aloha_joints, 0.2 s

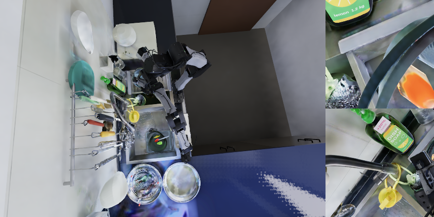R joints 18 73 119 -95 21 66, 230 -215 424, 69 -14 -71, -63 -61 -48, 56. L joints -68 130 109 -36 -26 -36, 285 -261 112, 60 -27 -75, -42 -91 -1, 8. Camera 154 74 1065, -1 -16 -99, -100 9 0
[-1.184, 2.270, 1.902, -0.631, -0.461, -0.626, 0.09, 0.310, 1.267, 2.081, -1.664, 0.364, 1.148, 0.61]

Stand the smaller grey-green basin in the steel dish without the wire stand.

[-1.239, 2.260, 1.729, -0.229, -0.657, -0.417, 0.00, 0.544, 1.238, 2.103, -1.584, 0.598, 1.102, 0.99]
